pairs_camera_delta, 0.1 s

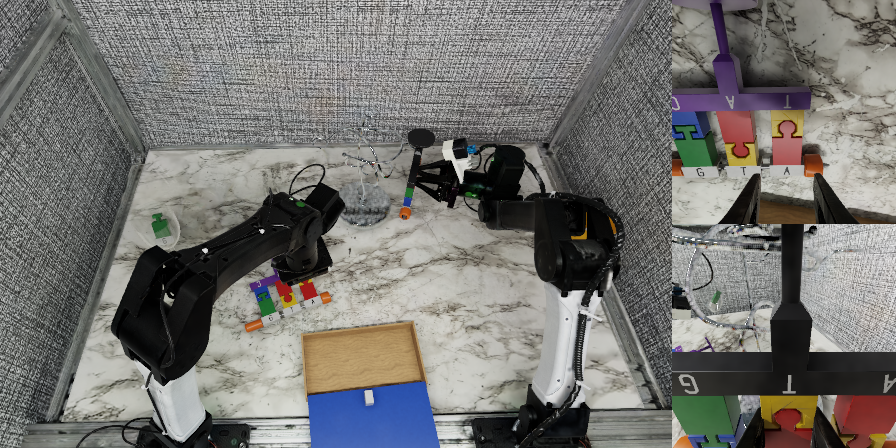R 184 -108 922, -96 -19 19, 27 -77 58, 30. L -66 106 852, -2 47 88, 93 -32 19, 36. Camera 844, 0 -57 -82

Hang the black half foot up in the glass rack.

R: position x=-7 y=-3 z=-6 rotation rx=+2.0 ry=+0.7 rz=+1.1 grip=-30 | L: position x=+0 y=+0 z=+0 grip=+1
